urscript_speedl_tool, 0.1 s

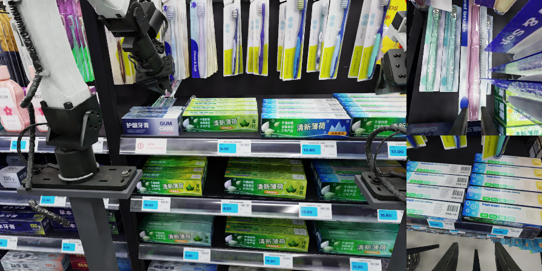R 357 153 543, 1 65 76, 100 1 -2, 42. L -113 196 794, 24 80 55, 97 -24 -7, 16. Camera 281, -2 40 92, 100 5 0

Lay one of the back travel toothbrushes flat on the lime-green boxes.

speedl(in_tool([0.000, 0.000, 0.000, 0.00, 0.00, 0.00]), a=5) # right
rq_move(142) # right
speedl(in_tool([-0.096, 0.011, -0.065, -0.02, -0.06, 0.07]), a=5) # left
rq_move(226) # left
